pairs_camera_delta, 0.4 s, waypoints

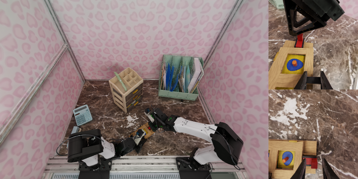R 123 243 852, -31 26 92, 77 -49 40, 33. L 66 336 802, 76 -11 64, 60 50 -63, 26. Camera 887, -1 -64 -77

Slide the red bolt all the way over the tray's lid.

R: position x=+0 y=+0 z=+0 rotation rx=+0.0 ry=+0.0 rz=+0.0 grip=+1 | L: position x=-3 y=+9 z=+14 rotation rx=+6.1 ry=-6.3 rz=+2.7 grip=-7
